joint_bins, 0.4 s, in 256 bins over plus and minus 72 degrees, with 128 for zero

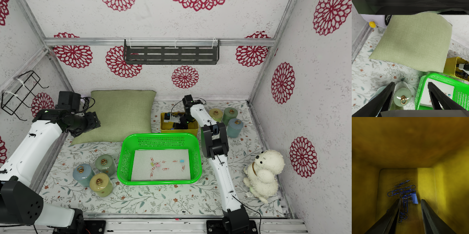R joints 15 155 138 -61 -33 -72, 512 -74 17, 3 56 -83, 100 0 4, 40. L joints -2 84 80 -55 0 -26, 362 292 234, 55 -2 -84, 33 -91 24, 70. Camera -143 -77 861, 67 0 -75, 0 -100 1

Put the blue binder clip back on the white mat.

128 127 126 130 128 128 95 128 128 128 128 128 128 192
